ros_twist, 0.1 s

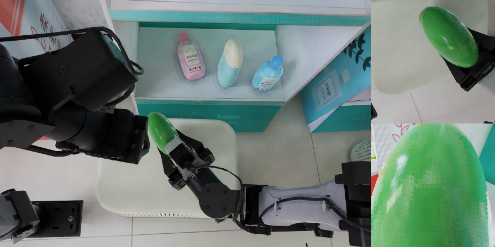R 154 8 118, 79 58 -19, 61 -77 16, 47. L 117 85 257, 2 -31 -95, -21 -93 30, 77. Camera 5 9 703, 31 -6 -95, -2 -100 5

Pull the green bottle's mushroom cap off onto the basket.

right_twist: {linear: {x: 0.004, y: -0.001, z: -0.006}, angular: {x: -0.02, y: 0.01, z: 0.01}}
right_gripper: {position: 0.002}
left_twist: {linear: {x: 0.057, y: -0.120, z: -0.033}, angular: {x: 0.14, y: 0.15, z: 1.24}}
left_gripper: {position: 0.076}
